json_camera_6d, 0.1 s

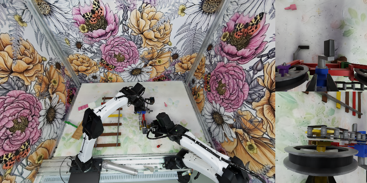R 86 246 778, -53 17 83, -10 -99 14, 18. L 48 131 829, 49 54 69, 4 77 -63, 15. Camera 885, 0 -63 -77
{"right": {"position": [0.086, 0.246, 0.778], "rotation": [-0.842, 0.006, -0.539, -0.097, -0.985, 0.140], "gripper": 0.018}, "left": {"position": [0.048, 0.131, 0.829], "rotation": [0.870, -0.342, -0.356, 0.044, 0.772, -0.635], "gripper": 0.015}}

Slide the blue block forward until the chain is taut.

{"right": {"position": [0.085, 0.244, 0.779], "rotation": [-0.841, 0.011, -0.541, -0.095, -0.987, 0.129], "gripper": 0.000}, "left": {"position": [0.046, 0.130, 0.825], "rotation": [0.869, -0.342, -0.358, 0.043, 0.773, -0.633], "gripper": 0.046}}
